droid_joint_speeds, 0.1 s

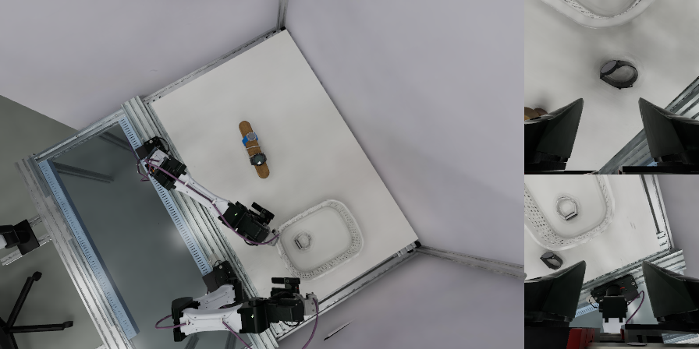R joints -23 58 71 -69 1 1, 192 -392 241, 50 -24 -83, -42 -91 0, 85. L joints -66 123 104 -47 -7 -3, 220 -127 98, 30 -33 -90, -86 -50 -10, 84. Camera 246 -106 1397, 7 10 -99, 86 -51 1

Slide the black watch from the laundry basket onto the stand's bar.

[0.00, 0.00, 0.00, 0.00, 0.00, 0.00, 0.00, -0.02, 0.01, -0.05, 0.08, -0.01, -0.09, 0.00]
